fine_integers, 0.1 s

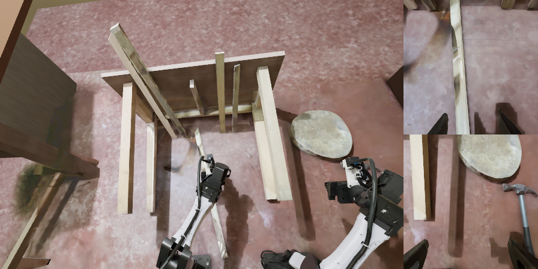R 272 -391 312, 48 -1 -87, 0 -100 1, 92. L 389 82 125, 56 11 -82, 10 -99 -6, 52. Camera 142 -3 1150, 40 11 -91, -3 -99 -14
27178,-39114,31225,30283,-17,7830,9180,38929,8211,12548,-29129,-1257,-9055,5227

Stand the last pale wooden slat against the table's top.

27185,-39116,31248,30276,-13,7844,9180,36166,8896,11176,-29990,-1958,-7386,5176
